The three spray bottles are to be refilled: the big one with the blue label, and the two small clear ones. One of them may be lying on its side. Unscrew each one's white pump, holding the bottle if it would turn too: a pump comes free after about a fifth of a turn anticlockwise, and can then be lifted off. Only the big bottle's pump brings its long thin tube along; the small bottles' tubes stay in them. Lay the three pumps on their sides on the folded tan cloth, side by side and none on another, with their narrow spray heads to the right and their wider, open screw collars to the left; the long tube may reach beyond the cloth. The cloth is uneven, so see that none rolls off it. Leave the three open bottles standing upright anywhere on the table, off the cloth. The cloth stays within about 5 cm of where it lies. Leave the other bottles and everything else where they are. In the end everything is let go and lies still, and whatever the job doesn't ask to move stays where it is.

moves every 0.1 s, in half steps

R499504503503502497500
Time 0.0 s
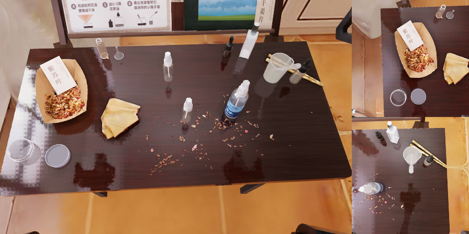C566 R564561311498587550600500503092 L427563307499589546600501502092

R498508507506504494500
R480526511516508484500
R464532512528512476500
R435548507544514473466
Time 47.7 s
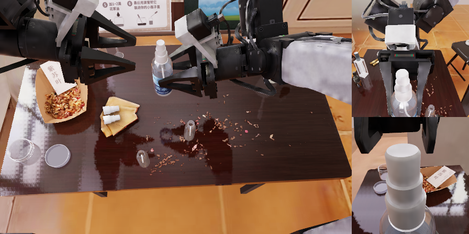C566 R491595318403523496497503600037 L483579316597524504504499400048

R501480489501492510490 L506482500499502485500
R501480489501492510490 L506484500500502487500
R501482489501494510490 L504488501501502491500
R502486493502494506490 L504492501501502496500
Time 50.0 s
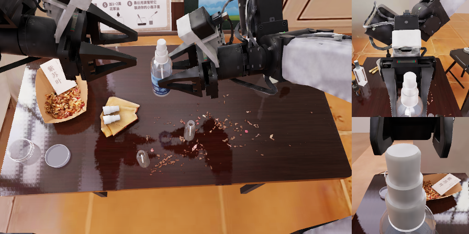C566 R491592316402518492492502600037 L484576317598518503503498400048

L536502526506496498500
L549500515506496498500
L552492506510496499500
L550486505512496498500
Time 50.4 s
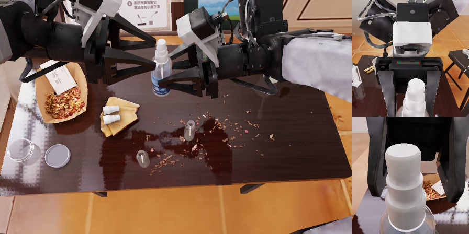C566 R491593316402518492492502600037 L492580317598518501502494400048

L532488502512498498500
L518492496508498499500
L504490494508498499496
L502492493508498499500
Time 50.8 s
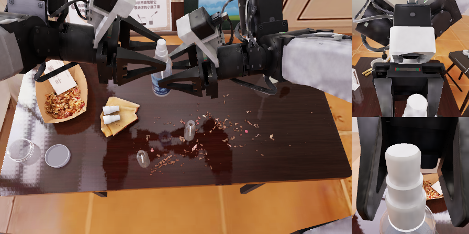C566 R491593316402519492493502600037 L495581317598518501502494400047

L502490493510498499488
L500488494511498501490
L500488494511498501494
L500486494511498501500
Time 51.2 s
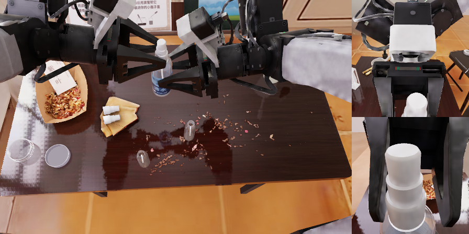C566 R491593316402519492493502600037 L495581317598519502503494400036

L502488493510500499500
L501492497506500500500
L500498500502500499495
L501502502500500500495
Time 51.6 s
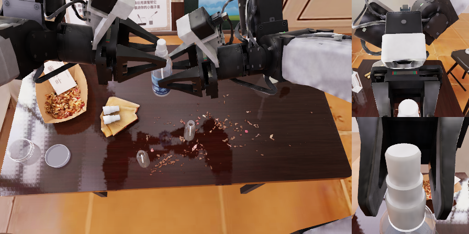C566 R491593316402519492493502600037 L495580316598518502503498400033

hold
hold
hold
hold
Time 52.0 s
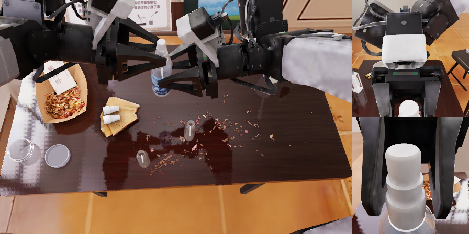C566 R491593316402519492493502600037 L495579316598518503503499400031

L500502500498500501479
R500498500 L500502500500500500479
R499486517503516503490 L499492515502486499489
R496474533506530506490 L499480530505472496491
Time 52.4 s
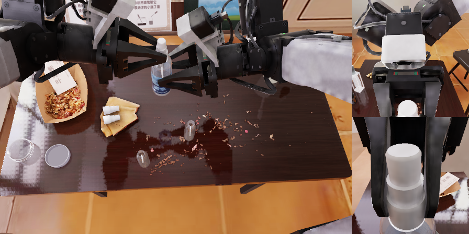C566 R491593317402519494495503600037 L495580317598519505506498400020

R502470537505558509490 L493478532504446494491
R509456541506580511490 L490466533506426492491
R517458541506596506490 L482468529506416494490
R524462547508602504490 L478470535507410496490
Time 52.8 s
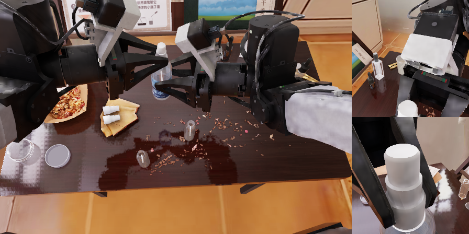C566 R491595316405521522524507597037 L494582317592520535536497407020

R529470545508602504490 L475478533508412498490
R535480541505600503490 L472486530506412500490
R524480528508576504490 L485486518508438499490
R516474516510552505490 L498482507508462498490
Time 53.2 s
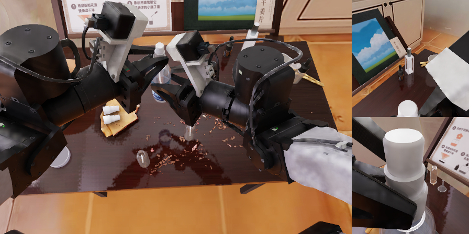C566 R491597317419526552555506583037 L494582318573523564566500425020

R513466513513530508490 L503482501506484498490
R511464509514516510490 L507480496503498497490
R507468508516510511490 L506460492499504498490
R507474508519510513490 L505442490496504499490
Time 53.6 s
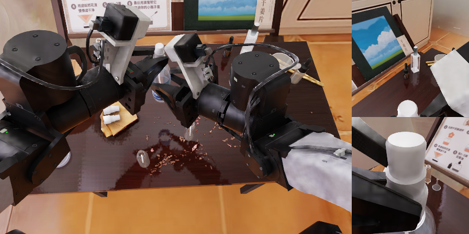C566 R491597317421526556559506580037 L493582318570524567569500428020

R508484510519510513490 L508408491
R508496512516512511490 L511384494
R509504508514510510490 L510382497504504499490
R508502506513510508490 L506390498504502499490
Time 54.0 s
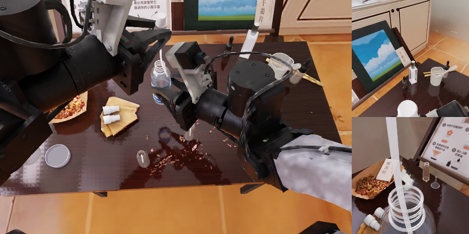C566 R491602317422525557560505580037 L495566318571522567568500427020

R506492504513508508490 L503420497504502499490
R506486504511508507490 L503440497508502498490
R505480503511506509490 L503464497506502498490
R505478503511506509490 L501470497506502498490
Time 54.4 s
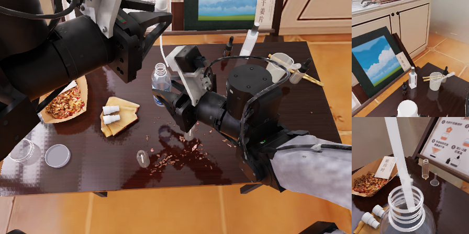C566 R491603318422525558561505579037 L495561318571522567568500427020

R505480503511506507490 L502466499508502498490
R506480500511506507490 L502464499508502498490
R506480500511506507490 L502464499509502495490
R506480500511506507490 L502464499509502495490
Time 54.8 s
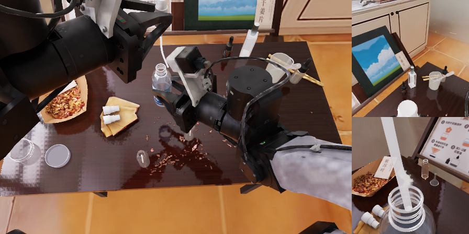C566 R492604317423525558561505579037 L495560318572522566568500427020

R505478503511506507490 L502468499510502497490
R501474504511504507490 L500474500508500498490
R499476504508502506490 L500482500
R499482503506502504490 L498490501
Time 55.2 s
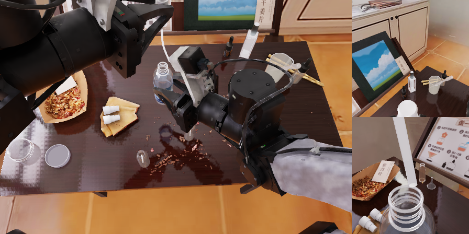C566 R492602318423522561563504578037 L495557318572520566568501426020

R500488500 L498494501
R499492498 L500494500
R499496498 L499496503
L499496503
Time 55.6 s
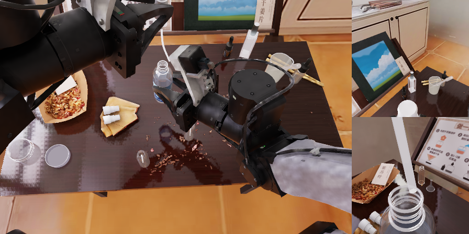C566 R492601318424520561563504577037 L495557318572520566568501426020

L499496503
L501496502
L501496502
hold
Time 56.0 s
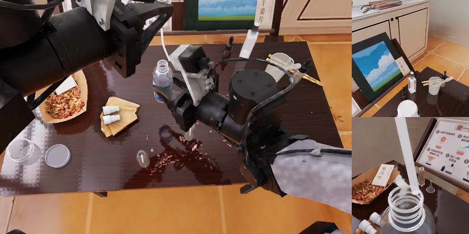C566 R492601318424520561563504577037 L495557318572520566568501426020

hold
hold
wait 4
R516516511508484498490 L492520501494496508490
R530532522513468496490 L483540499489492516490
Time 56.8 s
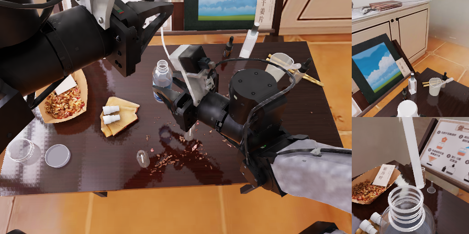C566 R493601319422520560562504579037 L495556318572519567568502427020

R562572555515466495490 L458590493476482542490
R579600575516464493490 L434638484462472565490
R566592573514474498490 L412670474455470588490
R550568564515484499490 L396686467449470603490
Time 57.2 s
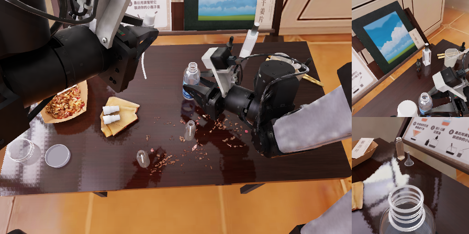C566 R508620332421525556559505581037 L488569317556543571574513434020

R519536532513488502490 L390688466451478613490
R501524510511490501490 L391688468448484618490
R496514501508490499490 L393688470448494624490
R498512501504492501490 L392680466449500626490
